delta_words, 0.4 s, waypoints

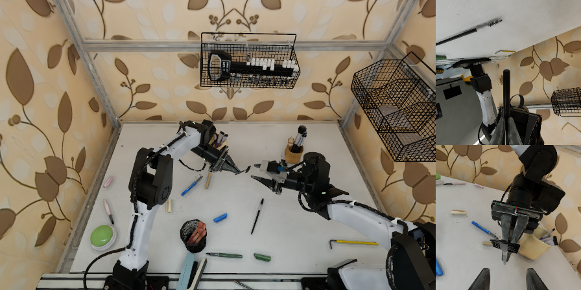R 119 641 441, -89 20 41, 31 -41 86, 35. L 62 704 487, 83 41 -37, 51 -30 81, 4. Camera 857, -1 75 66, 100 1 0

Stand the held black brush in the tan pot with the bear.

R left 36 down 18 away 21 tipnear 2 cw 1 tipright 1 open 1 L right 0 close 4
